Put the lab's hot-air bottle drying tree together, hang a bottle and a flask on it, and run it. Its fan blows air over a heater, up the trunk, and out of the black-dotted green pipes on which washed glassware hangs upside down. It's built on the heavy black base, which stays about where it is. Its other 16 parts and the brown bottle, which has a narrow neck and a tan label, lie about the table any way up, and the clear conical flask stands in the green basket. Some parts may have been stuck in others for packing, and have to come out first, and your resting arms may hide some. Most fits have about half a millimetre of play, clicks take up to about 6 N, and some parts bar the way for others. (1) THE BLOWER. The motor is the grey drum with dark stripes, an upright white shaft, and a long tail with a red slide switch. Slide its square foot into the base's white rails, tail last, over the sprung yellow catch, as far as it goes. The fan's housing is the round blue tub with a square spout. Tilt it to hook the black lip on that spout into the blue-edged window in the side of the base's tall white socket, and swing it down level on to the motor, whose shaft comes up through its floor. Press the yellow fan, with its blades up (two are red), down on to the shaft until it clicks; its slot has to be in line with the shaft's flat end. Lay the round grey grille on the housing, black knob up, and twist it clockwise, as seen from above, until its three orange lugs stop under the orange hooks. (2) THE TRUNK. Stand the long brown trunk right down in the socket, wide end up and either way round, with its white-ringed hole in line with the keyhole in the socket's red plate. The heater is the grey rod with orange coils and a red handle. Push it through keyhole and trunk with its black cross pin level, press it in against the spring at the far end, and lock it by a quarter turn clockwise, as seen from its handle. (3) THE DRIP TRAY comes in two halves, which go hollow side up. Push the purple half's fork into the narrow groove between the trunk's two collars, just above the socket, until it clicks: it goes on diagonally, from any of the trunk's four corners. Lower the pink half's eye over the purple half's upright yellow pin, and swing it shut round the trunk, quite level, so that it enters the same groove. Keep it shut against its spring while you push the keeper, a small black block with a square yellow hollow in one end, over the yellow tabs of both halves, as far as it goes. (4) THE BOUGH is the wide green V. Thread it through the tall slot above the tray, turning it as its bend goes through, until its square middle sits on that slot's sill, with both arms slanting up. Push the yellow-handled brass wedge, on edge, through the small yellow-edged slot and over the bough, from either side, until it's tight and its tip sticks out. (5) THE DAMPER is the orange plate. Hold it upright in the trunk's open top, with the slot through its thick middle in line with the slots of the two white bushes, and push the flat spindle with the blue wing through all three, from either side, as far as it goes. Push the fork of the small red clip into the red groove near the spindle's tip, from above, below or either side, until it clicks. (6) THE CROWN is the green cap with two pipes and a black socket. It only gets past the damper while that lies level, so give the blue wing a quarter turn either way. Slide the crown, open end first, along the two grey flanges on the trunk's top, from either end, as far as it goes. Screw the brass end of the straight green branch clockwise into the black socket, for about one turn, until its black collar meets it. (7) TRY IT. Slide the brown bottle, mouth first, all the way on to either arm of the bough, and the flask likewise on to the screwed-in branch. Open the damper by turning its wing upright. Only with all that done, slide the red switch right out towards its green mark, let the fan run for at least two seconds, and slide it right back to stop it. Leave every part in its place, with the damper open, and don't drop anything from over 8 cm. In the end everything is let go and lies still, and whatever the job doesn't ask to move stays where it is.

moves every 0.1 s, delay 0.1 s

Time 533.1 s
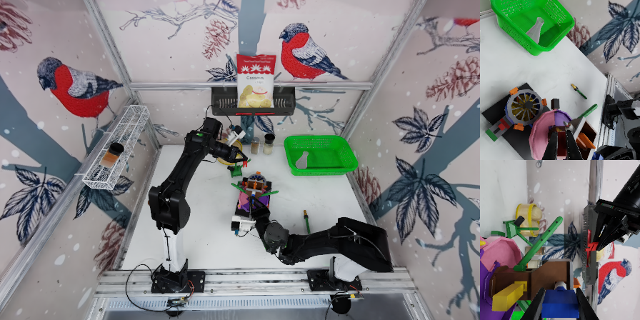C550 R511675350467500594500400500029 L507654385585552506538448423007

L518495490524525491494
L518499489523525491494
L518500489522524491494
L517500488522523490494
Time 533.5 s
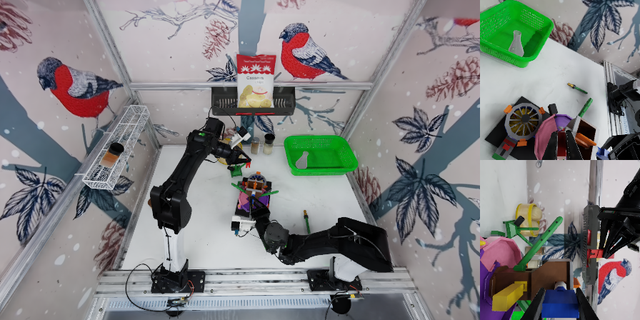C550 R511675350467500594500400500029 L511653382588548498518464408007

L517501488521523490494
L516503488520522490494
L516505488519521490494
L516507487518521489494
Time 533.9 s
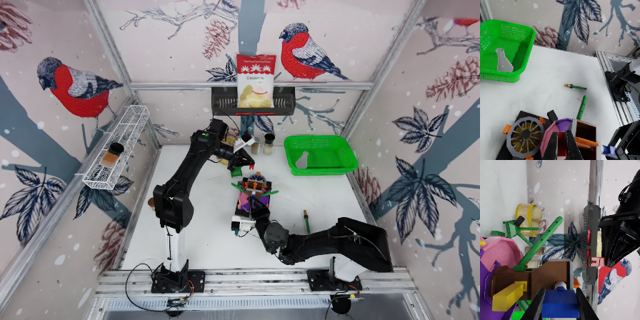C550 R511675350467500594500400500029 L515653377589544489496484401007

L517507487518521489494
L513514491513516490494
L510517495509511492494
L506518498505507493494
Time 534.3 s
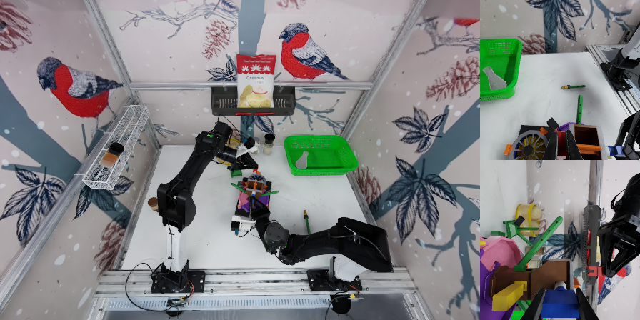C550 R511675350467500594500400500029 L518657374589542482483494402007

L505510500504505494494
L506504500505504494494
L505503500504504494494
L505506499503503494494
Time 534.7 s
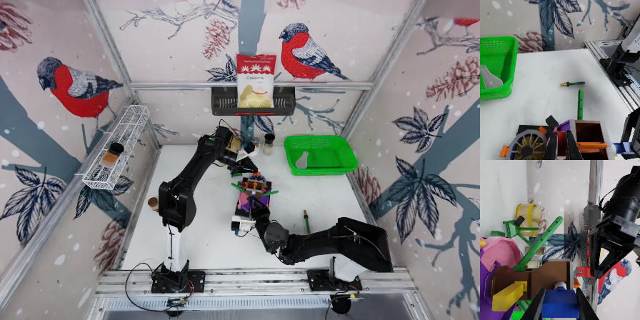C550 R511675350467500594500400500029 L518660374589542481482495402007

L505505499503503494494
L505505498503503494494
L505498498504503493494
L504495498504503493494
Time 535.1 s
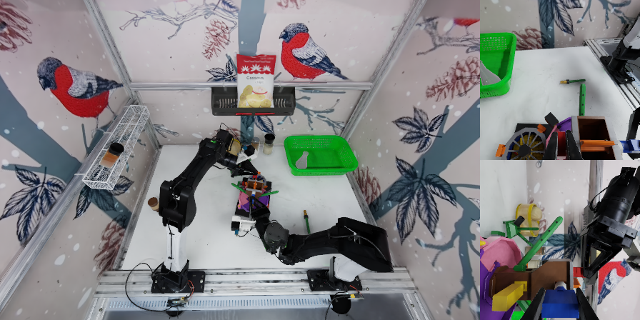C550 R511675350467500594500400500029 L518665375589542481482494402007

L504491497504503494494
L504489497504503494494
L504489497504503494494
L504489497503503494494
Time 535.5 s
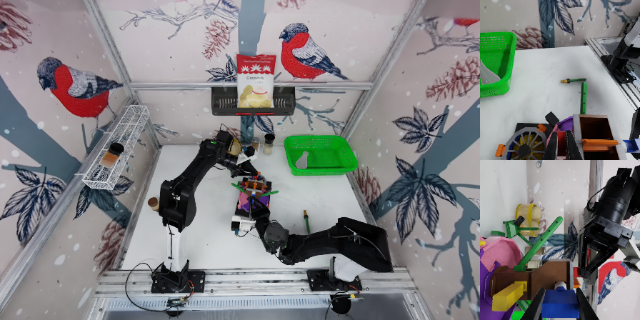C550 R511675350467500594500400500029 L518665375589541481481495402007

L504490497503503494494
L503493497502502496494
L501496498502501498494
hold
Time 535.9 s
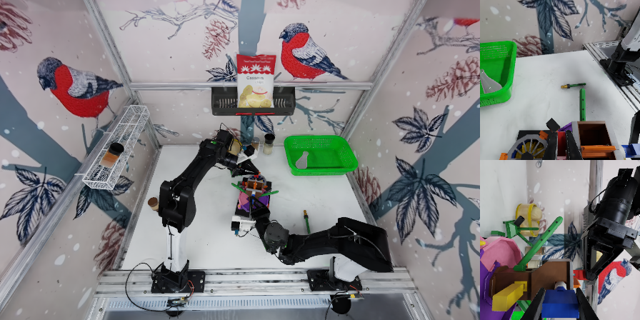C550 R511675350467500594500400500029 L519662374591537480479499402007

hold
L500503501
L500503501
L500503501
L500503501
L500503501
L500503501
L500502501
L500502501
L500505500499499500494
L500508500
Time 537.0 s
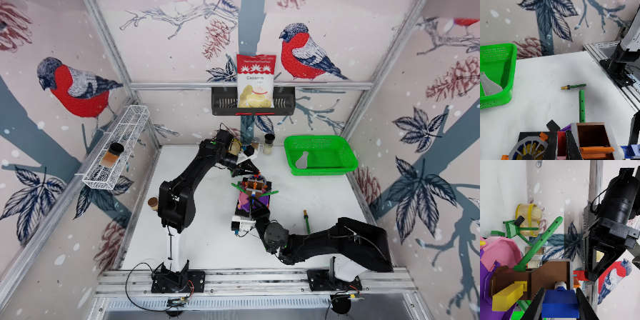C550 R511675350467500594500400500029 L519662374591537480479499402007

L500508500
L500502500
L500499501501499499494
L500500500
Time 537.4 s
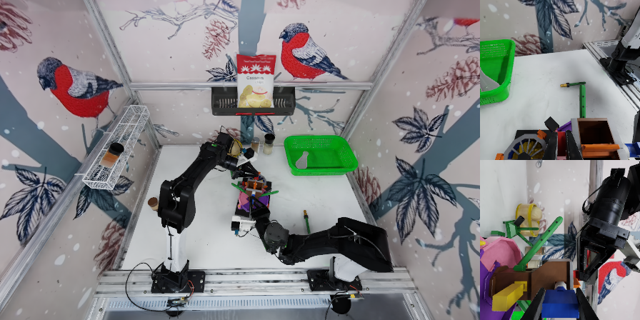C550 R511675350467500594500400500029 L519667374591537480479497402007

L499499500
hold
hold
L499498500
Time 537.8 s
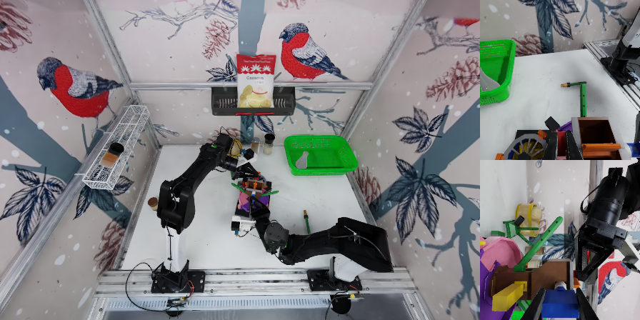C550 R511675350467500594500400500029 L519667374591537480479498402007

hold
hold
hold
hold
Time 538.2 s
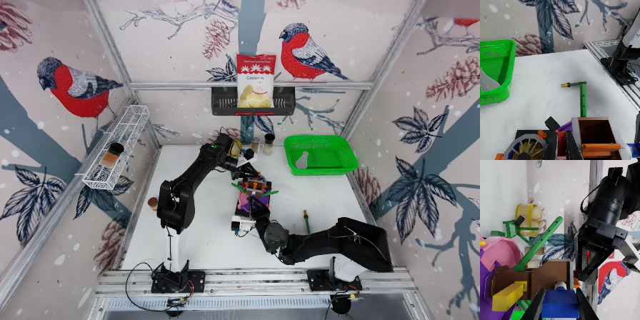C550 R511675350467500594500400500029 L519667374591537480480498402007

hold
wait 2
L500499499
L500499498
L499500498500500499494
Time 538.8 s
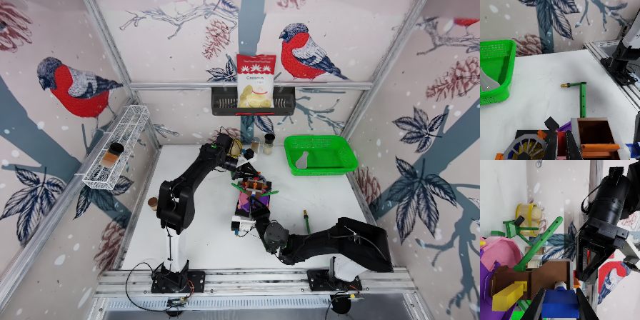C550 R511675350467500594500400500029 L519666373591537480480498402007

L499501498
L500502499
L500503499
L500503499
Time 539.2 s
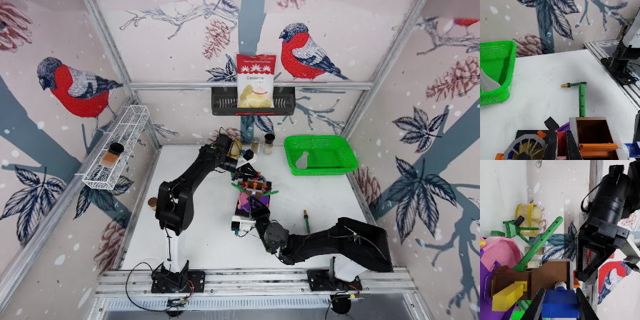C550 R511675350467500594500400500029 L519667373591536481480499402007

hold
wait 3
L500501499
L500503499
L500504499
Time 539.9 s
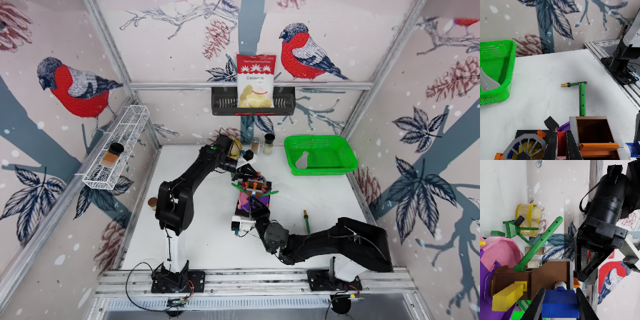C550 R511675350467500594500400500029 L519667373591536481480499402007

L500505499
L500506499
L500507500
L500509500
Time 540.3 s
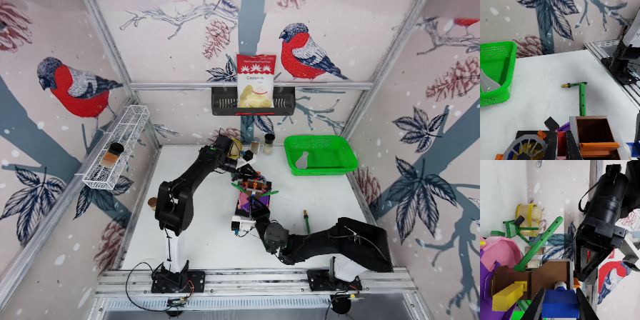C550 R511675350467500594500400500029 L519667373592535481480500402007

L500510500
L500510500
L500510501497499502494
L500510501497499502494
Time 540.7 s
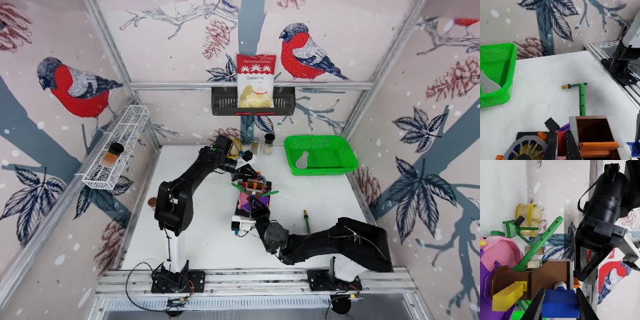C550 R511675350467500594500400500029 L519667373592534481480501402007

L500510501497499502494
L500510500498500503494
L500509501498500503494
L500506501
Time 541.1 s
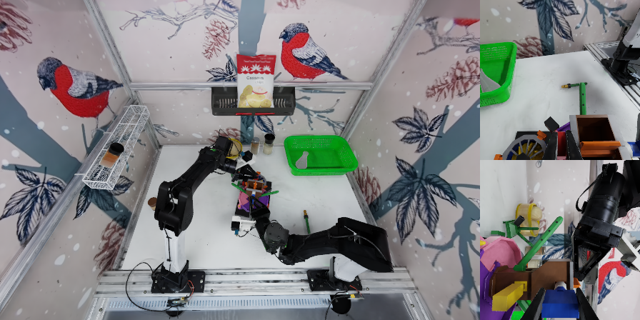C550 R511675350467500594500400500029 L519668373592534481480500402007

L500506501
L500506501
L500506501
L500505501
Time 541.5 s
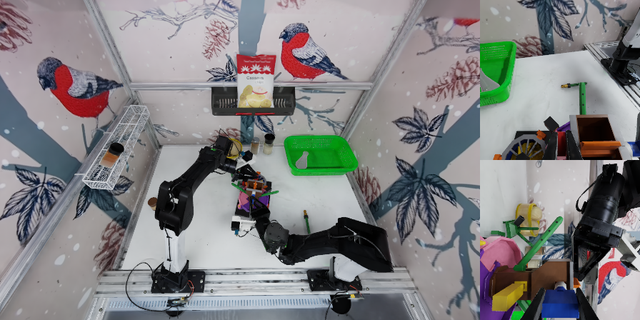C550 R511675350467500594500400500029 L519669373592535481480499402007

L500504500
L500503500
L500503501
L500503500
L500503500
L500503500
L500503500
L500503500
L500503500
L500503501
L500504500
L500504500
L500505500499500501494
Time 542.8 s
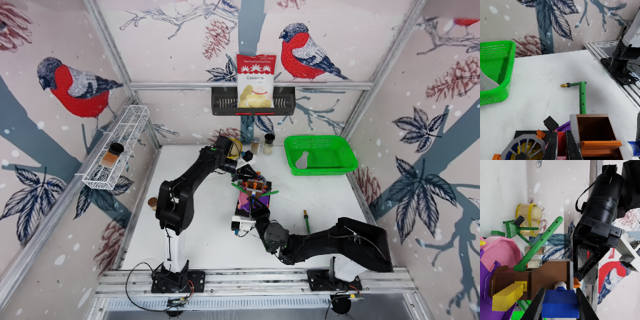C550 R511675350467500594500400500029 L519669373592535480480499402007

L501506499
L500505500
L500504500
L500504500
L500504500
L500504500
L500504499
L500504499
L500504499
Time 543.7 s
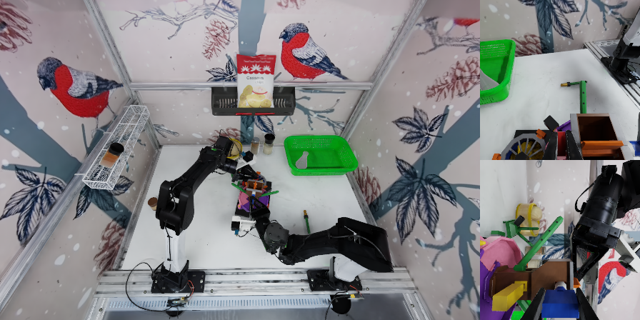C550 R511675350467500595500400500029 L519669373592535480479499402007

L500504499
L500503499
L500503499
L500504499
L500503499
L500504500
L500505500
L500506499
L500506500
L500506499
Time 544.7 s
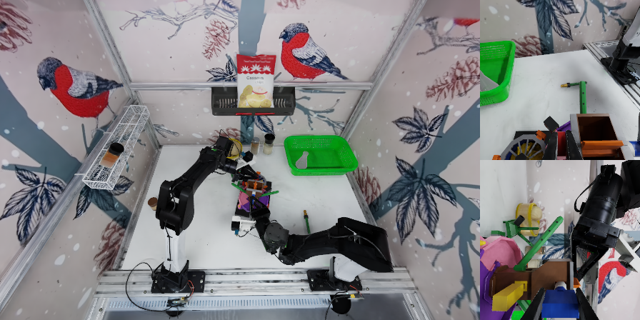C550 R511675350467500595500400501029 L519669373592534480479499402007

L499506500
L499506500
L499506499
L499506499
L499506500
L499506500498499502494
L499506500498499502494
L499506499498499502494
L499506500498499502494
L499506500498499502494
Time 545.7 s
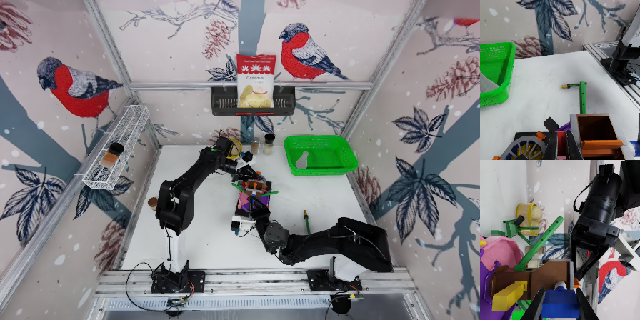C550 R511675350468501595500400501029 L519669373592533480479500402007

L499506500498499503494
L499506500498499503494
L499503500499499501494
L499500500500500500494
L499500500500500500514
L500501500500500501511
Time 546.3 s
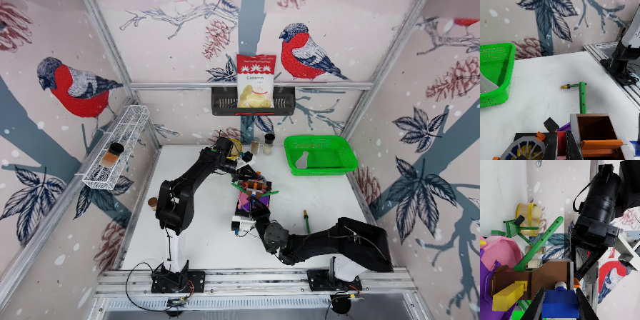C550 R511675350468500595500400500029 L519669373592533480479500402009

L500500500500500501509
hold
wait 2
L493496501
L486493503
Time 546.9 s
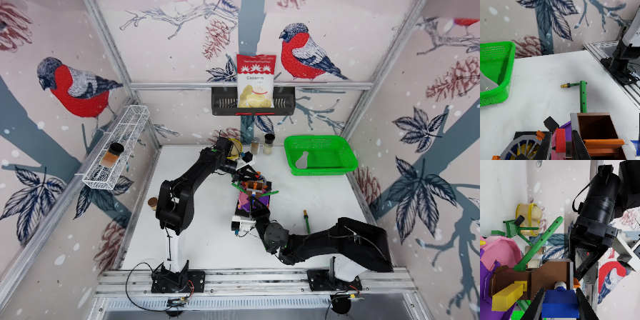C550 R511675350467500595500400500029 L519670373592534480479499402018

L473484505
L462476507
L465476507
L477476504504500497500
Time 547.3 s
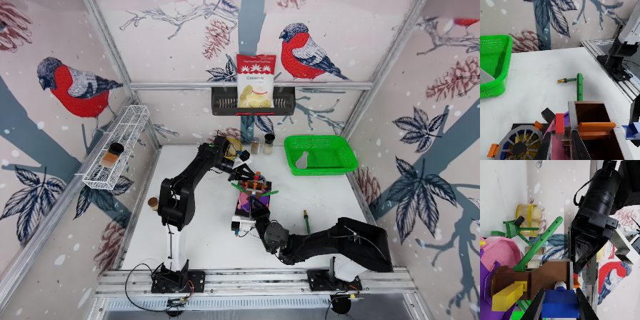C550 R511675350467500594500400500029 L511670376590538479480493402018

L491475497505501495500
L499471499507502493500
L501469502509501492500
L502469503509501492500
